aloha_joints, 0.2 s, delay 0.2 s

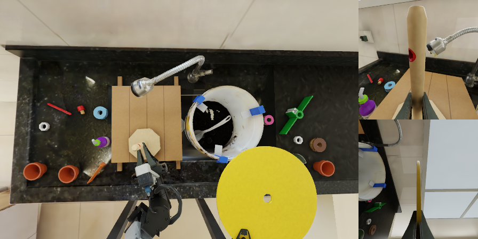R joints 47 37 24 14 55 -91, 260 -157 347, 99 -16 1, -1 0 100, 5. L joints -39 123 43 80 -58 0, 420 68 174, 95 32 0, 32 -95 0, 16. Camera 459 -10 692, 8 -7 -99, -1 -100 6
[-0.689, 2.140, 0.745, 1.388, -1.016, -0.006, 0.17, 0.812, 0.649, 0.416, 0.248, 0.968, -1.584, 0.05]

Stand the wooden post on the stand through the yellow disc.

[-0.689, 2.146, 0.762, 1.393, -1.016, 0.012, 0.00, 0.812, 0.649, 0.416, 0.248, 0.968, -1.584, 0.00]
